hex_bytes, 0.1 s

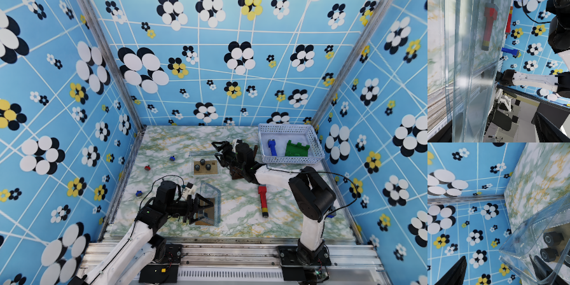R 7 712 543, -72 24 65, 18 97 -16, 77. L -27 727 252, 94 33 6, 31 -93 19, 76. Camera 896, 0 77 64, 100 0 0

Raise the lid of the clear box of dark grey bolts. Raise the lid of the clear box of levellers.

83F7BE8318008008003387DC8118528237EB7DF31D
